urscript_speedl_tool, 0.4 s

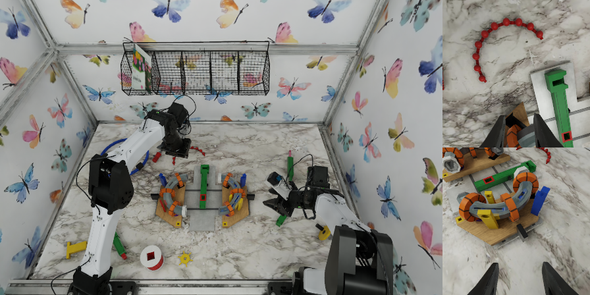R 171 776 405, -67 63 39, 50 -1 86, 51. L -153 771 588, 14 97 18, 96 -9 -27, 33. Camera 883, 0 78 63, 100 0 0

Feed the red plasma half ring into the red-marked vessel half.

speedl(in_tool([0.000, 0.000, 0.000, 0.00, 0.00, 0.00]), a=5) # right
rq_move(116) # right
speedl(in_tool([0.026, -0.065, 0.044, 0.10, 0.05, -0.16]), a=5) # left
rq_move(166) # left
